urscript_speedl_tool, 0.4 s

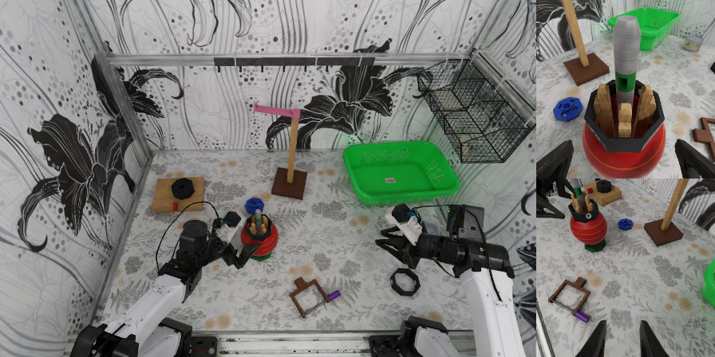R 292 679 355, -65 57 50, 61 1 79, 32. L -67 766 412, 72 38 58, 63 -1 -78, 91. Camera 919, 0 78 63, 100 0 0

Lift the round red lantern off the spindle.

speedl(in_tool([0.000, 0.000, 0.000, 0.00, 0.00, 0.00]), a=5) # right
rq_move(165) # right
speedl(in_tool([-0.008, 0.005, 0.051, -0.01, -0.01, 0.01]), a=5) # left
rq_move(0) # left
